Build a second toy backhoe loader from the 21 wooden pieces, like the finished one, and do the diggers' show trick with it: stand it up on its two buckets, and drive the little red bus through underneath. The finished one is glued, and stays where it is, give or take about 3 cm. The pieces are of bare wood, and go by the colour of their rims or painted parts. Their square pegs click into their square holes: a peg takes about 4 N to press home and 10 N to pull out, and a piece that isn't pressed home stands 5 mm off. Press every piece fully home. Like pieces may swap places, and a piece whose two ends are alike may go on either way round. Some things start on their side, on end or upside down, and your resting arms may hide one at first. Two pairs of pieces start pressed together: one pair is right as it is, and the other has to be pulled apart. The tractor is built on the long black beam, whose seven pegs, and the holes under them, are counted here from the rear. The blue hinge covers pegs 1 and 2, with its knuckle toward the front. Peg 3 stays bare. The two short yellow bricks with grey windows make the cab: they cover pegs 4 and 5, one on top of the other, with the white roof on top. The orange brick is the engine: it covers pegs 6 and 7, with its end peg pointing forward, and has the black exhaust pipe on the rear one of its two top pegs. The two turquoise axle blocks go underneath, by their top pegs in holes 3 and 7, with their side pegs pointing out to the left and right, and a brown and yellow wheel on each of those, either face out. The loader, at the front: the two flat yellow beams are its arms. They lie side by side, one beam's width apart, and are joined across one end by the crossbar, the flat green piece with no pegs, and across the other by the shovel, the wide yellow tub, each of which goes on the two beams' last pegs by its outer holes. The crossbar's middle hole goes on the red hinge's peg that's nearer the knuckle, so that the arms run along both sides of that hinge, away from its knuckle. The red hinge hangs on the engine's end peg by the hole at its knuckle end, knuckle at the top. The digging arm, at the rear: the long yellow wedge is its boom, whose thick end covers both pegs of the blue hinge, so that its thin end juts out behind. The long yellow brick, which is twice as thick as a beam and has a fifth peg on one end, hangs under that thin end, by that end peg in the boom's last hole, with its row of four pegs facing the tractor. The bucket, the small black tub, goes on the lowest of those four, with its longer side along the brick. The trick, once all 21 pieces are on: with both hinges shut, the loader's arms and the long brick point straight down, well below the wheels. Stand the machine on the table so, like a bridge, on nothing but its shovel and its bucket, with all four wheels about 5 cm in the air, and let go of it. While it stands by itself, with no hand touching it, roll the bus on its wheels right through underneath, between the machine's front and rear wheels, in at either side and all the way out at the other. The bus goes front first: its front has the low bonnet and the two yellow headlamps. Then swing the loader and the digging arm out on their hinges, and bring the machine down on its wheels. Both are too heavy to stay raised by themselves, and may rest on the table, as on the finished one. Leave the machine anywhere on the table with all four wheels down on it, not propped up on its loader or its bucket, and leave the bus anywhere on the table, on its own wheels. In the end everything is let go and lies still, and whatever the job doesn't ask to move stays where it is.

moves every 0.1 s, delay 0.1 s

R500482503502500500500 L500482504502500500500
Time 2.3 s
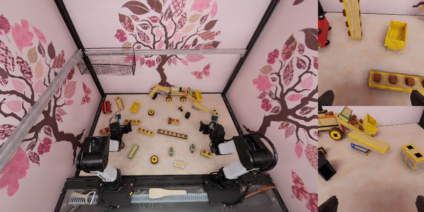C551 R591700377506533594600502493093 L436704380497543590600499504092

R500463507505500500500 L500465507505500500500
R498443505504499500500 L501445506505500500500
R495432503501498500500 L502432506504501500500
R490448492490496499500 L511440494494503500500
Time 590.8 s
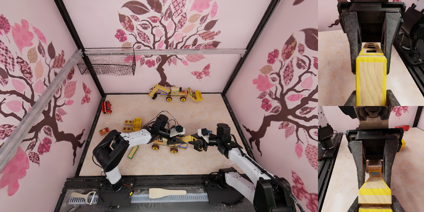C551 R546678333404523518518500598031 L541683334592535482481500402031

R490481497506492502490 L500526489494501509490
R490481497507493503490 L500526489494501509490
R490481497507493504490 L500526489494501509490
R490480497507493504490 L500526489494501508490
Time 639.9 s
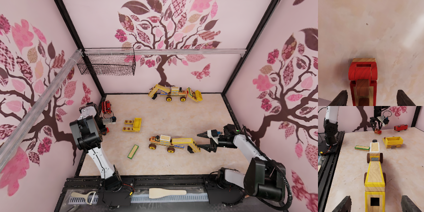C551 R558677330404521518518498598059 L400713366501600497546497411058

L499511508503501502500
L499511507
L499508507
L499507507
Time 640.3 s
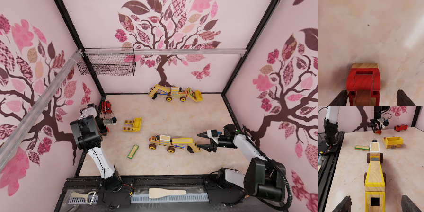C551 R558677330404521518518498598059 L400716367500600498546498411058

L499508506
L499507506
L499505506
L500503506
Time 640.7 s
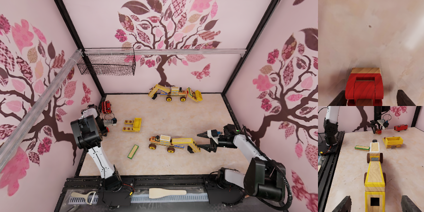C551 R558677330404521518518498598059 L400718367500600498546498411058

L500502505
L500502505
L499502504
L500502503
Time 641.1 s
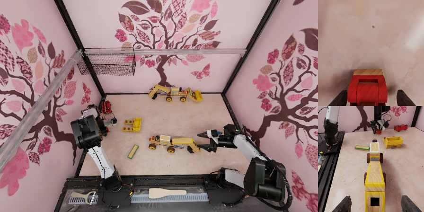C551 R558677330404521518518498598059 L399719368499600499546500411058

L500501502
hold
L501501501
L501501500500500500460
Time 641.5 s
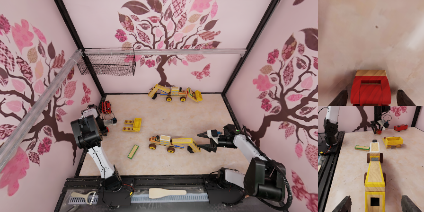C551 R558677330404521518518498598059 L399719368499600500546500411058

L501501500500500500460
L501500500500500500476
L501500500500500500487
L501500500500500500487
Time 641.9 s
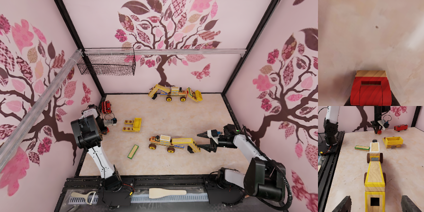C551 R558677330404521518518498598059 L399719368499600500546500411031

L501500500500500500487
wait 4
L498483505502500501490
L496465509505500502490
L500470505502492501490
L502477501501485500490
L503483498500477500490
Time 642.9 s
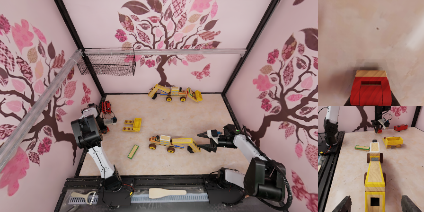C551 R558677330404521518518498598059 L400717369500600499549499413031

L502485499501473500490
L500485500502470501490
L500485501503469501490
L500485501503468501490
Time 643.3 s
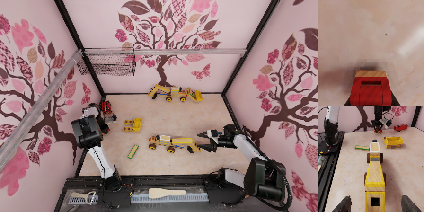C551 R558677330404521518518498598059 L401717368500600497569498428031

L501486501502468501490
L501485502503468501490
L501485502503468501490
L501485501503468501490
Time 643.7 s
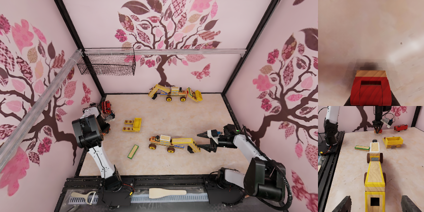C551 R558677330404521518518498598059 L402717368501600497586498450031

L501485501503468501490
L501484501503468501490
L501484502503468501490
L501484502503468501490
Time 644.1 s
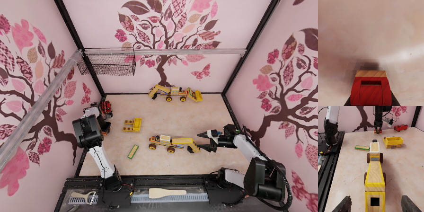C551 R558677330404521518518498598059 L403717368501600497597498476031

L501484502503468501490
L501483501503468501490
L502482501503468501490
L501487501503471501490
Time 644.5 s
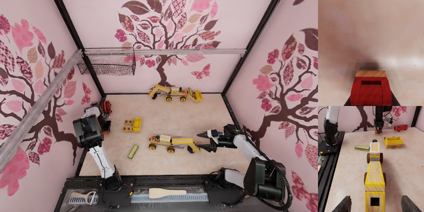C551 R558677330404521518518498598059 L404717368501600497600499504031

L501493501503475501490
L500494502503482501490
L498495504504488501490
L497495506505493502490
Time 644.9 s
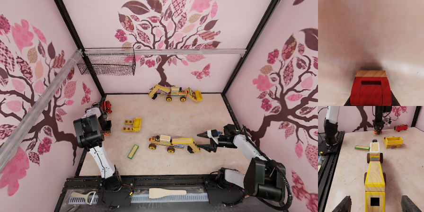C551 R558677330404521518518498598059 L405718367501600496597500522031

L497497505504496501490
L497497505504497501490
L496499505504497501490
L496502505504497501490
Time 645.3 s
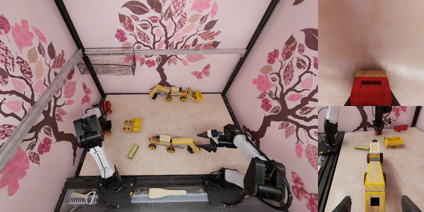C551 R558677330404521518518498598059 L405719367501600496597500524031

L497502504503498501490
L497501504503498501490
L497501504502498501490
L497501504502498501490
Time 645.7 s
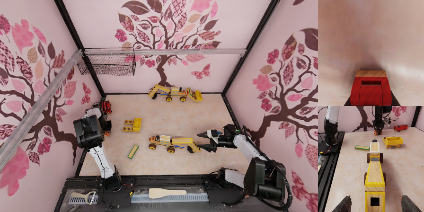C551 R558677330404521518518498598059 L405719367501600497597500524031

L497501504502498500490
L497501504502498500490
L497501504502498500490
L497501504502498501490
L497501503
L497501503
L497501503
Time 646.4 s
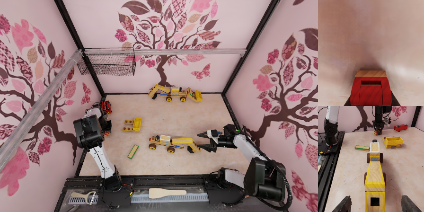C551 R558677330404521518518498598059 L405719367501600497597500525031

L497501503
L497501503
L497501503
R495488502501497497500 L497501503502500500529
R490475504501495494500 L497501503502500500529
R483469506498492488500 L498500502501500500521
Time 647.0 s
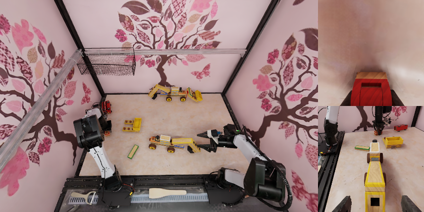C551 R558676330404522517517498598059 L405719368500600499597500526048

R478469507493490484500 L501498499
R474481506489492481500 L500484500500500500500
R473491506487494478500 L498470502501500501500
R471499508488498475500 L498462503
